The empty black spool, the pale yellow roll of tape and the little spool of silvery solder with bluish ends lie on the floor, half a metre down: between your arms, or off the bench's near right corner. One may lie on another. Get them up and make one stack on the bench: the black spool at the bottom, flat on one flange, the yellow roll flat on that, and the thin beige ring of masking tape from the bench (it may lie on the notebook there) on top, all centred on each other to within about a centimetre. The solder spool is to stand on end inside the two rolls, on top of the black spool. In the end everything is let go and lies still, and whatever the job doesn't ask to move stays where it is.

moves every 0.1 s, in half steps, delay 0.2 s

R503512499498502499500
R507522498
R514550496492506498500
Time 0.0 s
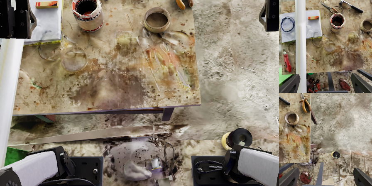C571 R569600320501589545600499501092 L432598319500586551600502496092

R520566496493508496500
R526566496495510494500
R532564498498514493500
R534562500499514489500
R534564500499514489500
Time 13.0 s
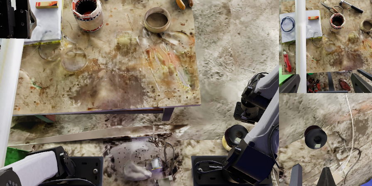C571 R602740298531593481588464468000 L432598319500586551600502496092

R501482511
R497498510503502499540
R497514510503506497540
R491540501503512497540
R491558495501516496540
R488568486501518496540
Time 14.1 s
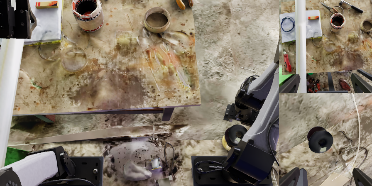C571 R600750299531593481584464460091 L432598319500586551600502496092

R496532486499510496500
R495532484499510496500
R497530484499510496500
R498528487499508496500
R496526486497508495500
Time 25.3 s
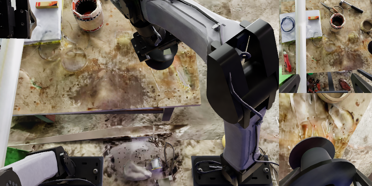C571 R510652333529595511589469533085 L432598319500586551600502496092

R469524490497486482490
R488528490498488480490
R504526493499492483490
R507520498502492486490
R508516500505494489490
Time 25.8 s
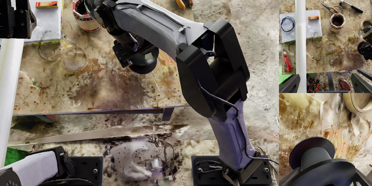C571 R501658332531594511586467539085 L432598319500586551600502496092

R509518499504494489490
R512524495502494488490
R514518494502492488490
R515522492500492487490
R515522492500492487490
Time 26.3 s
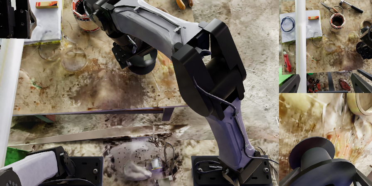C571 R500661333531594512586467539085 L432598319500586551600502496092

R513520493502492488490
R514518494500492487490
R515514492500492487490
R514510494500492487490
R515508492500492485490
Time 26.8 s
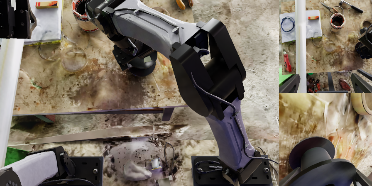C571 R500663333531594512586467539085 L432598319500586551600502496092

R515508492500492485490
R515508492500492485490
R513506492500494487490
R510504495499494491490
R508500496499496496490
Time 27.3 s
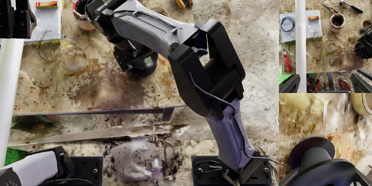C571 R501664332533593513585464539085 L432598319500586551600502496092

R505498497
R503498497
R500496500
R498496499
R498496499
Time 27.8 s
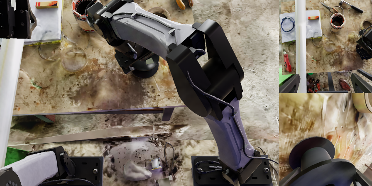C571 R502664332536592513583462541085 L432598319500586551600502496092

R498496499
R498496499
R498496499
R500496500
R500496500
R500496500500500500514
R500496500500500500508
R498496499500500500507
hold
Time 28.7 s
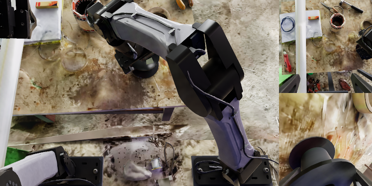C571 R502664332536592514583462541088 L432598319500586551600502496092

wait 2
R495486496
R489476495
R480456492
R472440489
R474432481499504502500 L508508496498500499485
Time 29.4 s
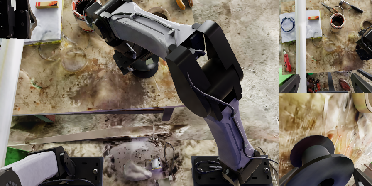C571 R501663331536592514582462542091 L432598319500586551600502496092

R481430475497508501500 L516516490496500499485
R516442467494514505500 L532534479492502500492
R546448466493518508500 L543544470489500501500
R578464466490522512472 L549548463491500501500
R591470470491524516472 L547548462493496502500
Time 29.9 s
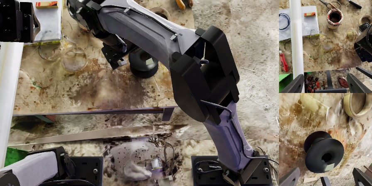C571 R497650329534593516583462542091 L437604316503589545600500493078

R595480479494524519486 L544550466493494502500
R584498485496522520500 L542550467493492502500
R573512489498518520500 L541552469493492502500
R564520495500514521500 L541552469493492502500
R563524499500514521500 L541552469495492503500
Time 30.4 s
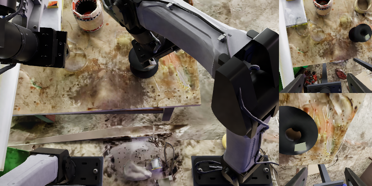C571 R516645323533594507588466533064 L448614309505593537599499489078

R565526501502514521500 L541552469495492503500
R563528501504514522500 L539552468495490503500
R563530501505512523500 L539552468496490501500
R560532502505512523500 L541554469496490501500
R560534504505512523500 L539554470496490501500
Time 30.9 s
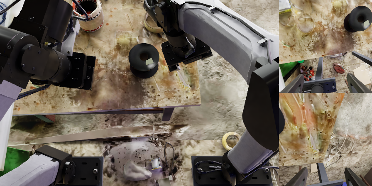C571 R535650320529596500593471523064 L460627300505596528599499486078

R559538506506512521500 L541554469496490501500
R558542503508512521500 L541556469496490501500
R556542503509510519500 L541556469496490501500
R555546505510510520500 L541556469496490501500
R552550508511510518500 L543558470495490503500
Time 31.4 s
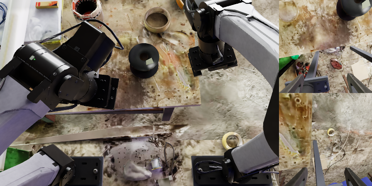C571 R549657317525597496596476515064 L470637293506598521599498484078

R552552508513510519500 L543562470492492504500
R548558509513510519500 L543566470492490504500
R543562509515510517500 L542566467492490504500
R540564513515510517500 L542564465493492502500
R536572511514510515500 L543564463493492502500
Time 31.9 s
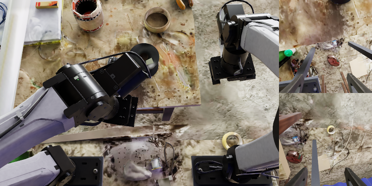C571 R564668313519598492598481505064 L480650284505599515599497484078

R536578511514510515500 L544566459492492500500
R534586506512510514500 L545566457492492500500
R532590504510510514500 L543568455490492499500
R534590506512510514500 L543568455490492499500
R533588508515510513500 L540570452488492498500
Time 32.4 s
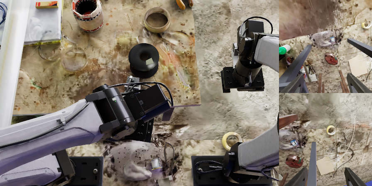C571 R573681310516598492599484496064 L489662276504599511599498483078

R532590506515510513500 L536572451488492498500
R530590505515510511500 L533574448488492498500
R530588505515510511500 L529574446488492498500
R530588503517510512500 L522576448488490498500
R530588503518512510500 L516580450487490496500
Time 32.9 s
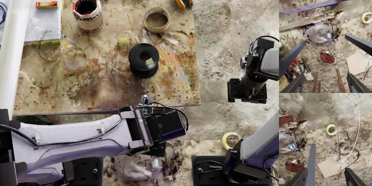C571 R581697306512599491599487488064 L497675267505600505599496484078

R531588501518510510500 L509580450486490498500
R529588501518510508500 L503584457484488497500
R530586499518510508500 L503586463485488495500
R530584499518510508500 L499588468483488495500
R530586497518510508500 L499590477482488497500
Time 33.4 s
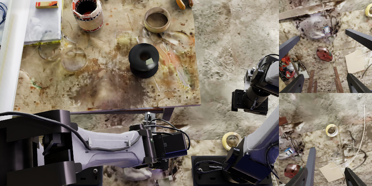C571 R588714302508599491597490480064 L499691260506600499599494489078

R533586502521512507500 L505590485482488497500
R536582507522510505500 L505590491484488497500
R540582513525510501500 L506588502484486497500
R540582513525510501500 L505586510484486497500
R537582508525510501500 L512584514486486498500
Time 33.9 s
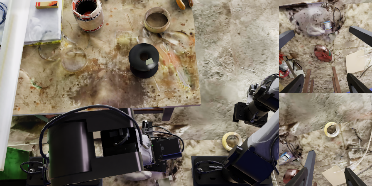C571 R594730295505600492596493472064 L499709257505599490600494495078

R537582503523510501500 L522584515487488496500
R535582501523510501500 L529584513489490496500
R534582500523510501500 L523584514490490499500
R533582496523510501500 L517584507491490501500
R530582493523510501500 L513586506491490503500
